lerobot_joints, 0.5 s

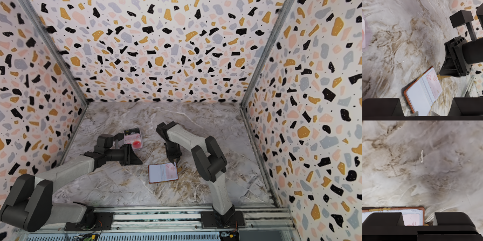R joints 38 119 92 -67 2 29, 260 -85 41, -2 -7 -100, 15 -99 7, 11. L joints -15 79 37 -4 44 -26, 240 98 88, 28 -81 -52, -28 -59 76, 20. Camera -123 -90 870, 64 -3 -77, -2 -100 2
{"right_j1.pos": 38.0, "right_j2.pos": 118.6, "right_j3.pos": 92.5, "right_j4.pos": -67.2, "right_j5.pos": 2.5, "right_j6.pos": 29.1, "right_grip.pos": 15, "left_j1.pos": -15.4, "left_j2.pos": 78.8, "left_j3.pos": 36.6, "left_j4.pos": -4.3, "left_j5.pos": 44.4, "left_j6.pos": -26.2, "left_grip.pos": 27}

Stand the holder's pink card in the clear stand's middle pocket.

{"right_j1.pos": 37.3, "right_j2.pos": 118.2, "right_j3.pos": 90.8, "right_j4.pos": -65.2, "right_j5.pos": 2.4, "right_j6.pos": 27.6, "right_grip.pos": 15, "left_j1.pos": -35.1, "left_j2.pos": 73.6, "left_j3.pos": 17.4, "left_j4.pos": 27.1, "left_j5.pos": 14.5, "left_j6.pos": -65.9, "left_grip.pos": 21}
